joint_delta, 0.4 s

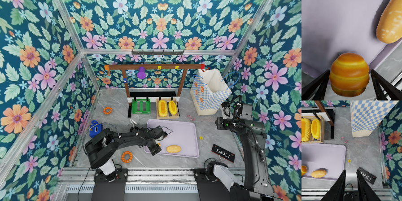R joints -13 56 69 -69 -9 -10, 232 -333 256, 56 1 -83, 0 -100 -1, 28. L joints -57 91 51 -33 1 2, 169 43 36, 13 -21 -97, -87 -50 0, 89. Camera -127 72 901, 63 -1 -78, 0 -100 1

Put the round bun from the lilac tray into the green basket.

R500500500500500500501 L502508499514502511493
